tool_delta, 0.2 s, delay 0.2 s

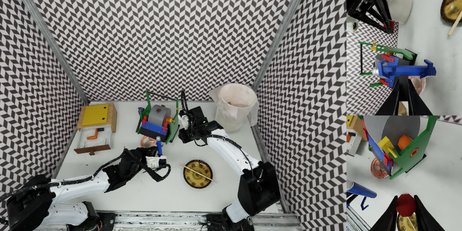R 40 716 456, -40 82 41, 86 18 48, 31. L -102 739 389, 48 41 78, 6 87 -49, 16. Camera 887, -1 78 63, 100 1 0

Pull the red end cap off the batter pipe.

R495536525504512483469 L493507500492500474484
